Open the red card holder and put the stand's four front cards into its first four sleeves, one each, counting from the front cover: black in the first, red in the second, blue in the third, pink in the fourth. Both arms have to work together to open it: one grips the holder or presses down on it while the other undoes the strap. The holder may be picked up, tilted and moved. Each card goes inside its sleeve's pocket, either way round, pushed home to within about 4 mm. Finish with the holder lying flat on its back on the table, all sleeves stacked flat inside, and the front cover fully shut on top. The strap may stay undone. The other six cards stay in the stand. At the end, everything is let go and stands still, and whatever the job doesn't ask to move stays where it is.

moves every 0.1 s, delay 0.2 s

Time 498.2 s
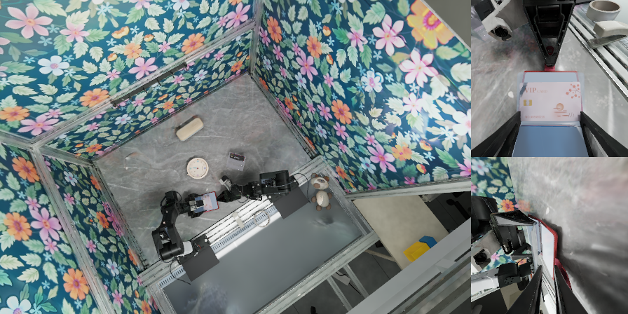C578 R477837259416546473545589511019 L456844256575562523526504403085

R495489500500500504500
R498495500
R499498500
hold
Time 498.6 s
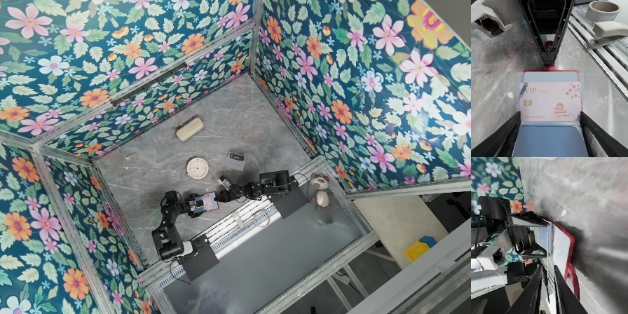C578 R474833259413540472539592511019 L456844256576561523526504403085

R501503500
R501503500
R501503500
R501503500
R501502500
R501502500
R501502500
R501502500
hold
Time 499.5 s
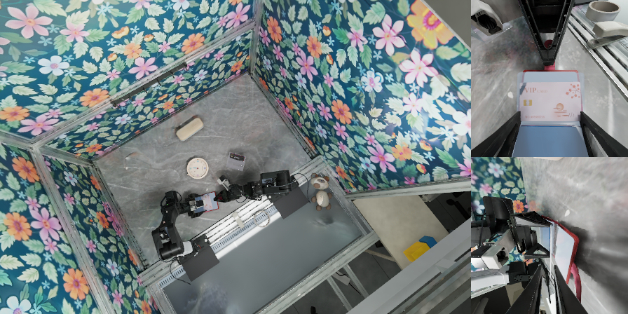C578 R474832259412540472538592511019 L456844256576561523526504403085

hold
hold
hold
hold
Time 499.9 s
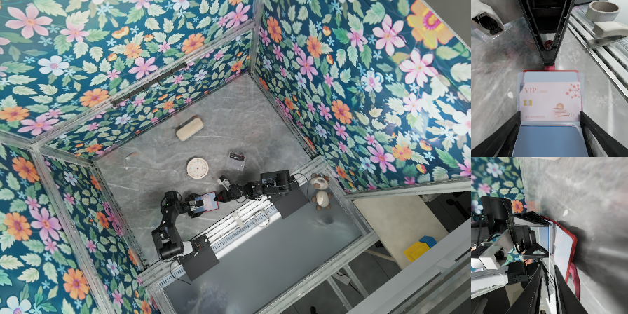C578 R474833259413540472539591511019 L456844256576561522526504403085

R496502499
R493504498
R493505498
R494509498
R494509497
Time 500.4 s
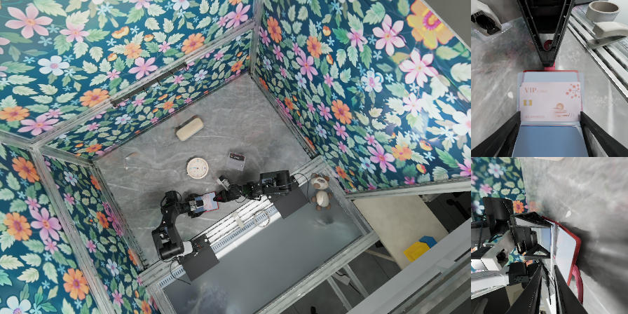C578 R473832259412540473538592511019 L456844256576561522526503403085

R493506497
R492505497
R492505497
R493506498
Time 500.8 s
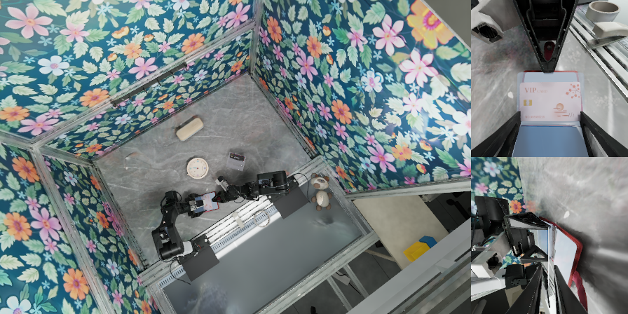C578 R471834259413541473540591511019 L456844256576561522526503403085

R496504498
R498503499
R499502499
R499503499
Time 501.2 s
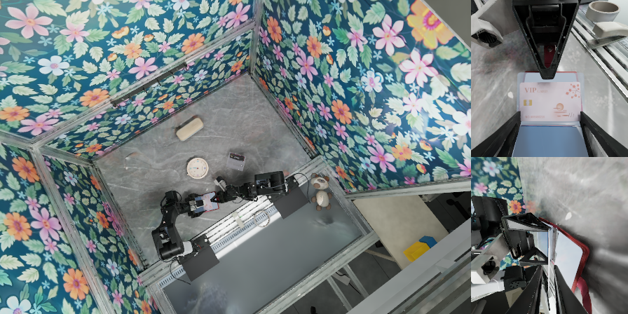C578 R470835258413541473540591511019 L456844256576561522526503403085

R499503499
R499502499
hold
hold
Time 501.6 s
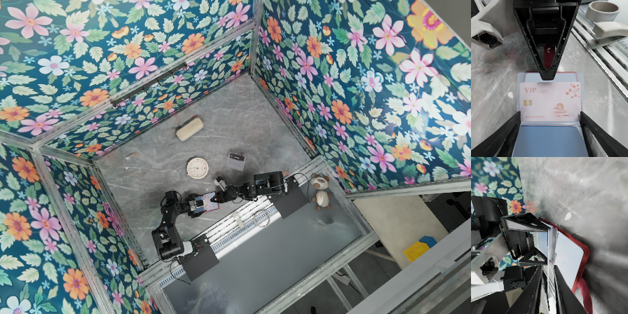C578 R469835258413541473539591511019 L456844256576561522526503403085

hold
hold
hold
hold
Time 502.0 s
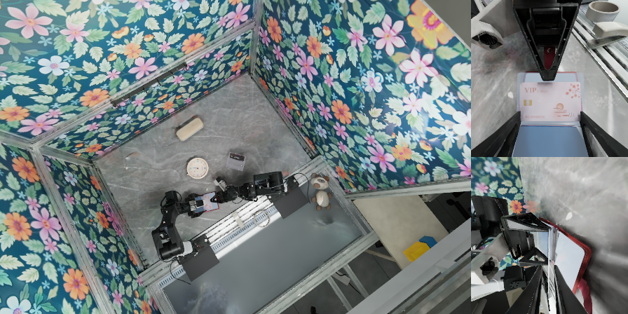C578 R469835258413540473539592511019 L456844256576561522526503403085

R500501500500500500495
R500501500500500500495
R500501500500500500494
R500500500500500500495
R500500500500500500495
R500500500500500500495
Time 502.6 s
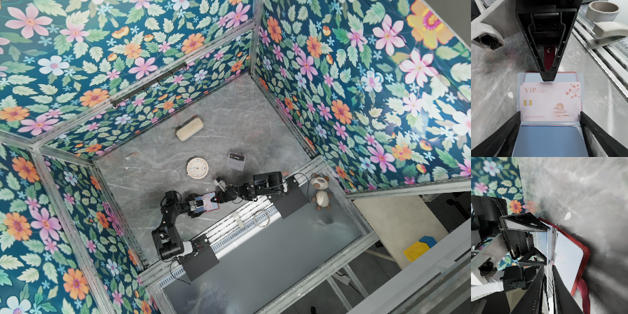C578 R469836258413540473539591511012 L456844256576561522526503403085

R500500500500500500495
R500500500500500500495
hold
hold
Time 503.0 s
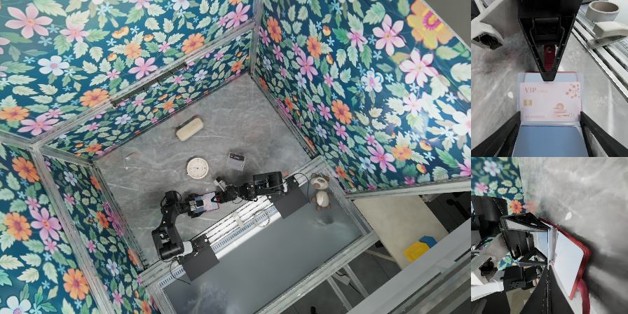C578 R469835258413540473539592511002 L456844256576562522526503403085

hold
R501500500500500500507
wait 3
L500500500500500500514
L500500500500500500510
L500500499500500500508
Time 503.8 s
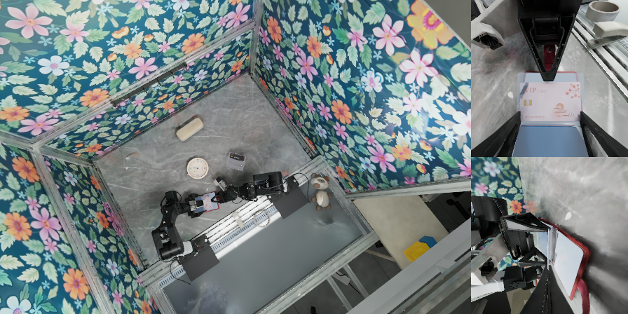C578 R469835258413540473539592511002 L456844256576562522526504403086

hold
hold
hold
L494490497
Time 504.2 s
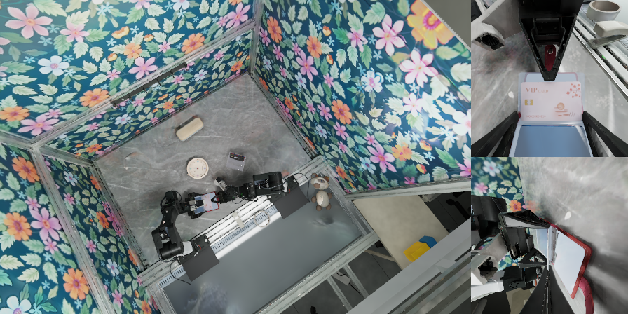C578 R469836258413540472539591511002 L456844256575562523526504403095

L487480495
L490480496489489499495
L498484496478480497495
L506491494468471495492
L509497493462465493492
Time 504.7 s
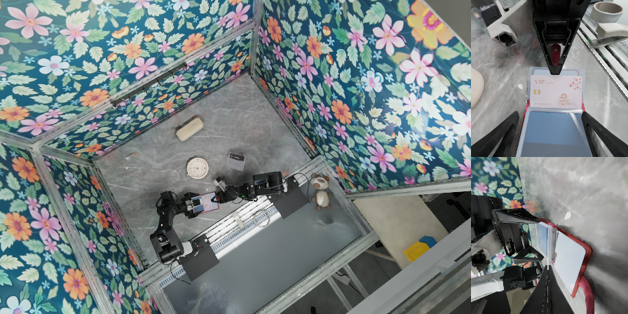C578 R469836258413540472539591511002 L451841257573564526532502405092

L508500494459462493492
L506500498460460493492
L504500501460459494492
L504500500460459494492
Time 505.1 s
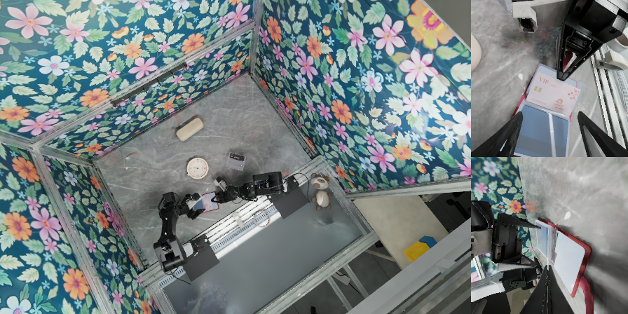C578 R469836258413540472539591511002 L453839256567570525558472424080

L504501500460459495492
L503501500459458495492
L502500500459458496492
L502500499459458496492
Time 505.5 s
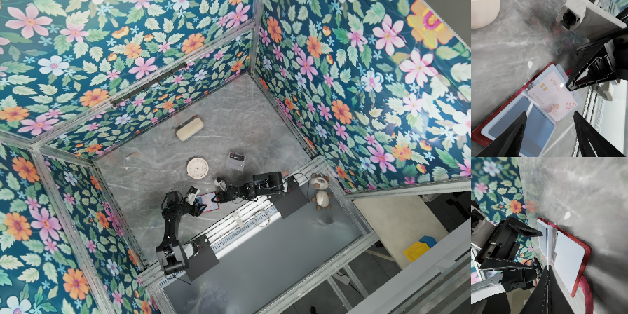C578 R469836258413540472539591511002 L454838257562575523577448465068

L502505498469469497492
L502509499481480498492
L502514499489490499492
L503516501495495499492
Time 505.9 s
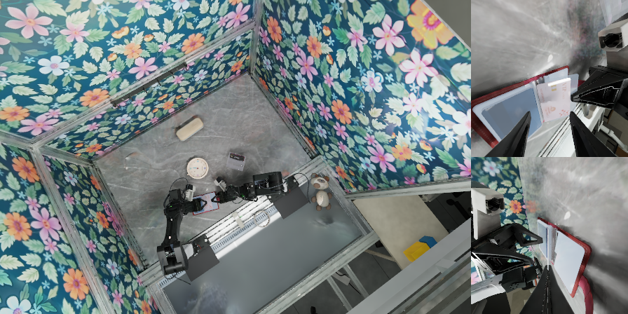C578 R469836258413540472539591511002 L455839257557581517580441512057

L504514500497498500492
L504512498498499500492
L504511497498500500492
L503510497498501500492
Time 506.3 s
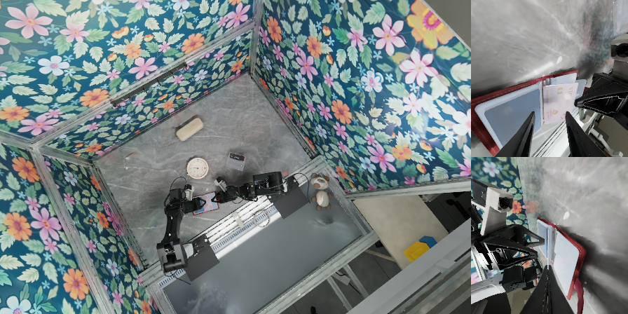C578 R470836258413540473539591510002 L454841258556581516578441521044

L503509497498501500492
L504508496498501500492
L503507496499501500494
L502506496
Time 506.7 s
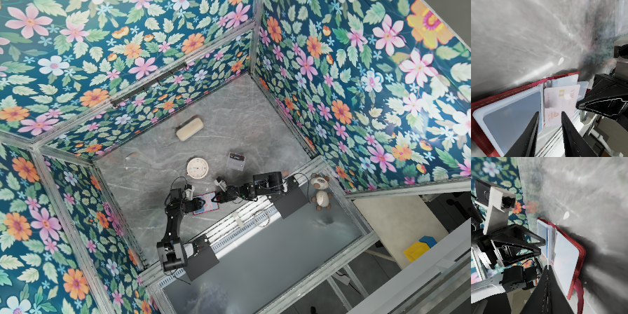C578 R470836258413540473539591510002 L455842258556581516578441521032

L501504496
L500503496
L498502497
L497502497
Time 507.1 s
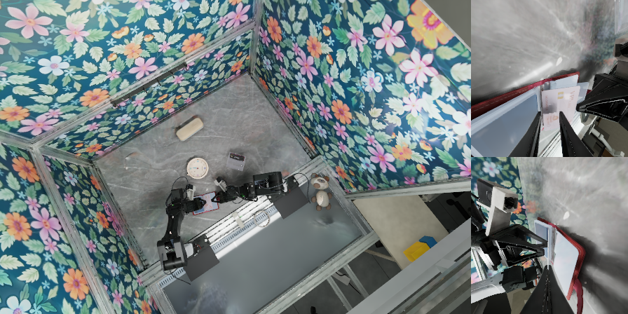C578 R470836258413540473539591510002 L456843258558580516578440519028

L497501497
L498501497
L498501497
L499501497
L499501497
L499501497
L499501497
L499501498
L499501498
L499501498
hold
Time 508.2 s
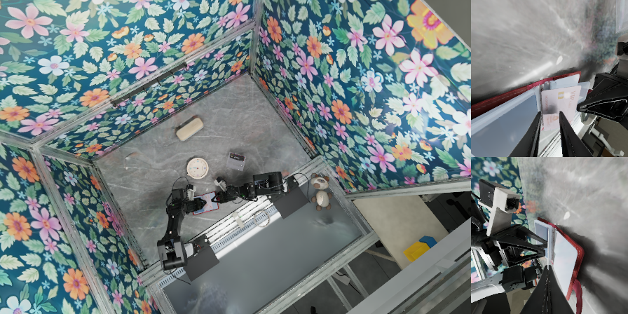C578 R470836258413540473539591511002 L456843258558580516578440519028

hold
hold
hold
hold
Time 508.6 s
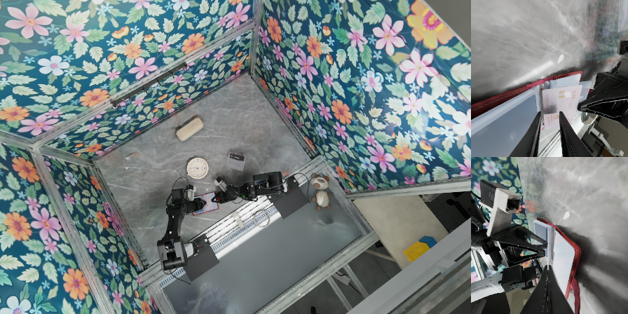C578 R470836258413541472539591511002 L456843257557581515578441520028

hold
L500500501
L501500501
L502500501
L503499502
L504498503
L505496504
L506495505
L506493505
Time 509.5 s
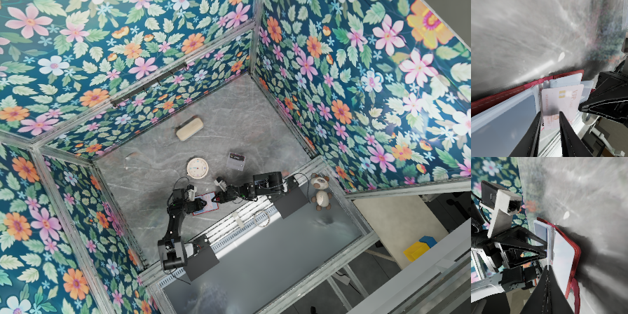C578 R470836258413541472539591511002 L457844257556582514579442520028

L507492506502499498500
L507492507502499497500
L508491507503499496500
L509490508503500496500
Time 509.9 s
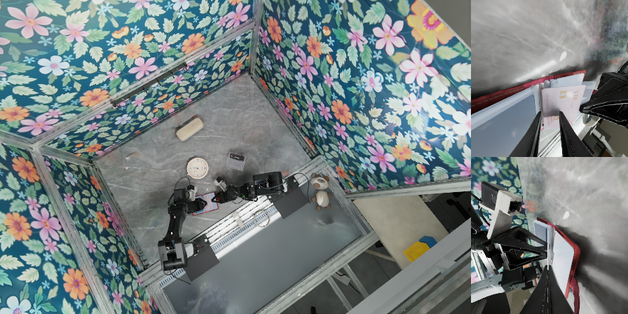C578 R470836258413541472539591511002 L457844256554583513580445522028

L510489508504500495500
L510488509504500495500
L510487510504500495500
L510487510505500494500
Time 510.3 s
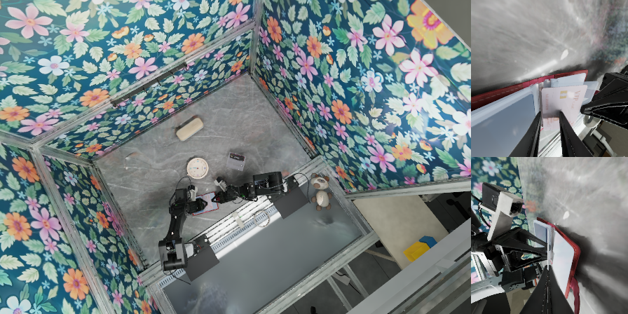C578 R470836258413541472539591511002 L458845256552584512581446523028

L510487510505500494500
L509487510505500493500
L509487510505501493500
L510487510506501493500
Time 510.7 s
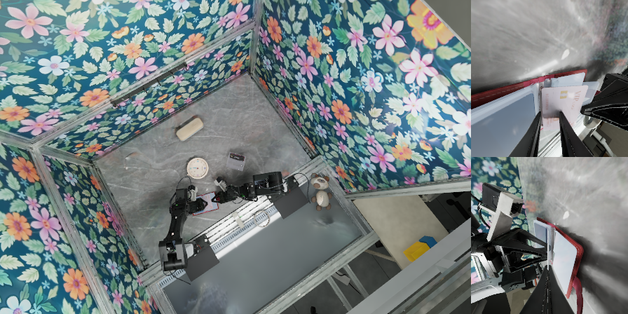C578 R470836258413541472539591511002 L458845256551585512582447524028

L510487510506501493500
L509487510505501493500
L509488510505501493500
L509489509505501494500
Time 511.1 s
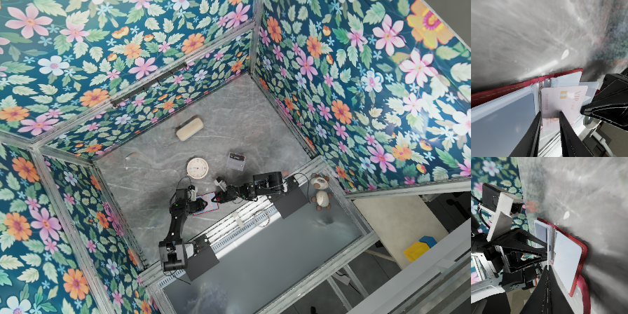C578 R470836258413540472539591511002 L458844256552585512581447524028

L507490509505501495500
L506491509505501496500
L505493508504501496500
R500502500 L503494507503501498500
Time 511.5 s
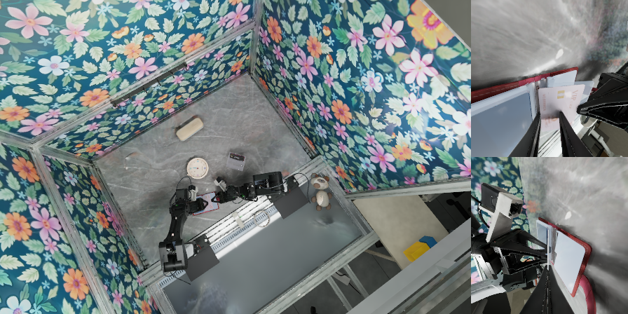C578 R469835258413540472538592511002 L459843256554583513580445524028

R500502500 L502496506503501499500
R501503499 L500499504
R501503499 L500500502
R501503499 L500500503
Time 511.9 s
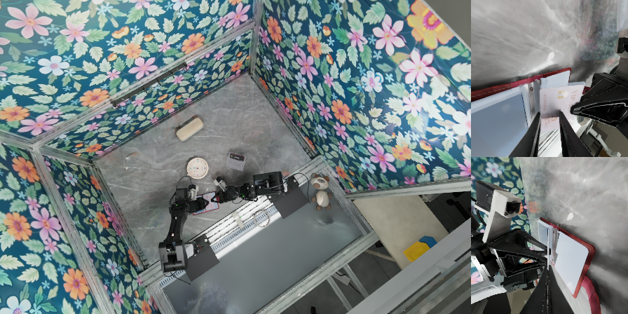C578 R469835258412539473538592511002 L460842258556582514578442522028

R501503499 L500500502
R501503499 L500500502
R501503500 L500500502
R501503500
R501503500
R501503499
R501503499 L495495500
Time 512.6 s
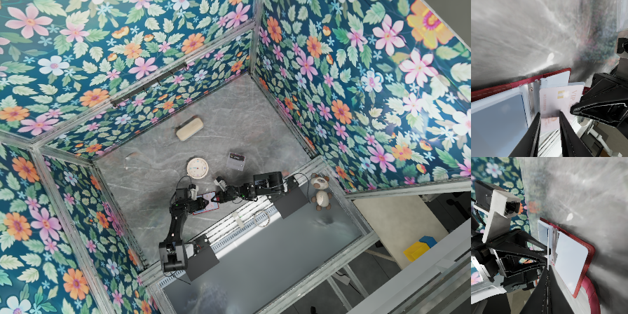C578 R469835258412539473538592511002 L460842258556582514579442522028

R501503499 L490490498
R501503499 L481483495
R502504499 L474477492
R505506499501499496514 L469484490500501494495
R505505500501499495507 L468497482497502489495
R504503500502499494508 L470509476495504484492
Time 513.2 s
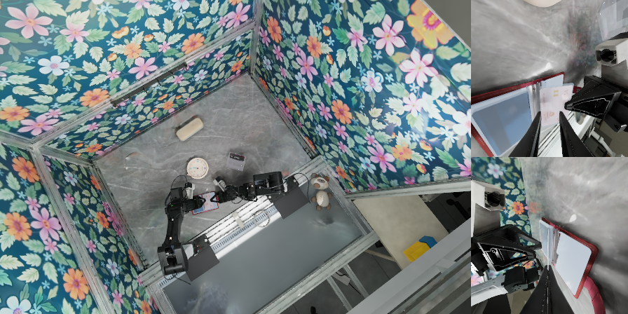C578 R468834258412539473538592511004 L454835261556580521578440518027

R502498500502500494500 L474512475495506481492
R505499501502500494500 L477508478498507479492
R510503503503500493500 L479503479500507478492
R510506503503500494500 L490500479499506483494
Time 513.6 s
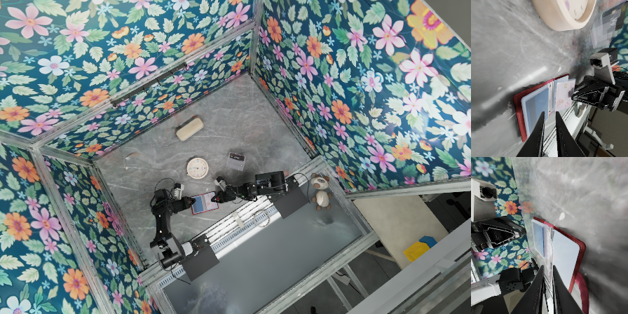C578 R470836258415545474544589511013 L441836261565572524570430518016

R513509504503500493500 L495502478497505487495
R515511505504500493500 L498503477494505491495
R514509505504500494500 L498504479492503492495
R513507506503500495495 L496506479491502493500
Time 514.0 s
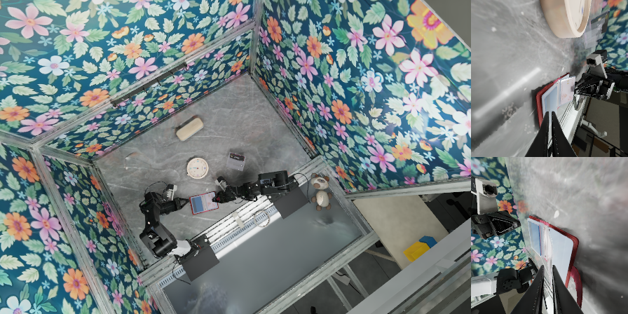C578 R471837258418551474549586512014 L434837260573563527562422510003

R512506505503500495495 L498506478490502493500
R511505505503500496500 L499507478490502493500
R510504505503500496500 L500507478489502493506
R510505505503500496500 L501507477488502494500
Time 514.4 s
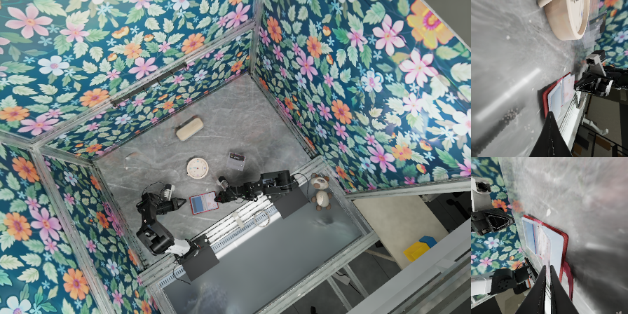C578 R474838259421555474553584514008 L430838261574561528562422508000

R508505505502501497500 L503506477488502494500
R510505505503501496495 L505505477488502494500
R512505506503501495495 L507504476487502494500
R511504506503501496500 L508504477487502494500
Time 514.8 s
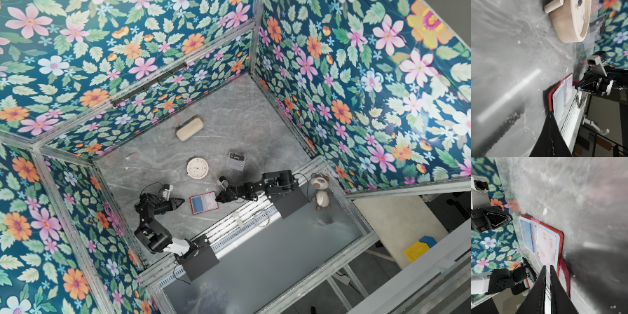C578 R475839259422557474555582515005 L428839261574560528561421507000

R509503506502501497500 L508504477487502494500
R507504505502500498500 L508504477487502494500
R506505505502500498500 L508503479488502494500
R506503504 L508500483491502495500
